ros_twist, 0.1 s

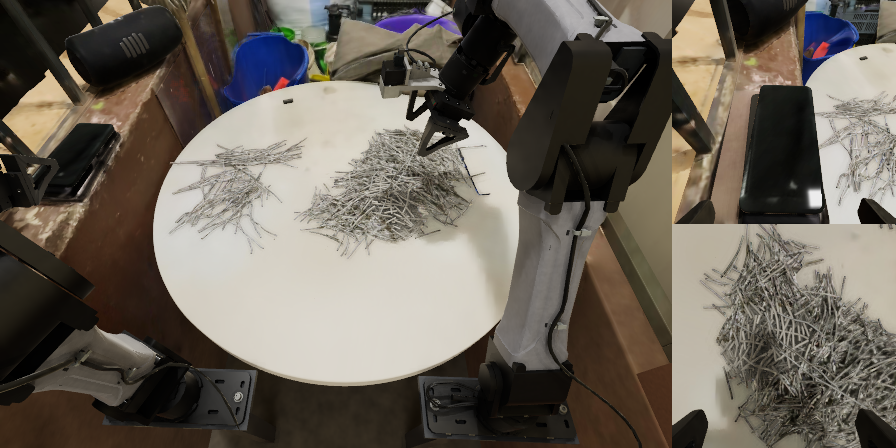R 400 -130 191, -4 42 -91, 99 10 0, 91. L 258 461 238, 89 -4 -45, -3 -100 2, 87. Camera -79 -12 578, 58 3 -81, 4 -100 -2

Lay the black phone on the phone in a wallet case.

right_twist: {linear: {x: 0.000, y: 0.000, z: 0.000}, angular: {x: 0.00, y: 0.00, z: 0.00}}
right_gripper: {position: 0.092}
left_twist: {linear: {x: 0.000, y: 0.000, z: 0.000}, angular: {x: 0.00, y: 0.00, z: 0.00}}
left_gripper: {position: 0.088}
